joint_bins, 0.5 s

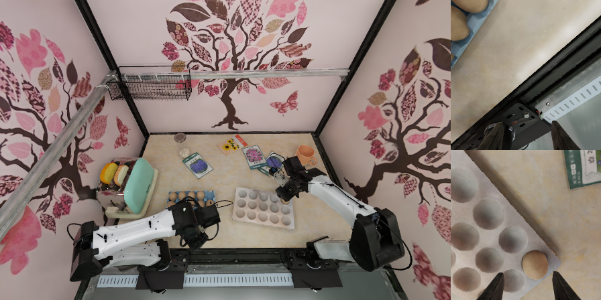R joints 17 77 51 -48 -1 -23, 260 -223 104, 25 10 -96, 63 -77 9, 49. L joints -68 63 49 -76 1 -23, 54 165 120, -1 1 -100, -70 -71 0, 50. Camera -131 43 888, 64 0 -77, -1 -100 -1

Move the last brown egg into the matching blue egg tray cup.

118 134 126 128 129 128 134 128 128 128 128 128 128 134
